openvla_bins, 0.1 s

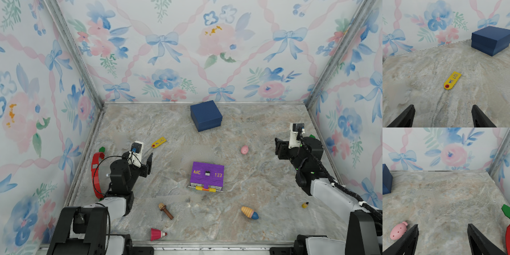R 376 51 885, 0 -47 88, 100 0 0, 62. L -196 104 894, 19 -57 80, 96 26 -5, 71. Camera 881, 0 -62 -78

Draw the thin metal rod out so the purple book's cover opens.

121 129 125 123 127 127 146 131 129 127 127 130 134 183
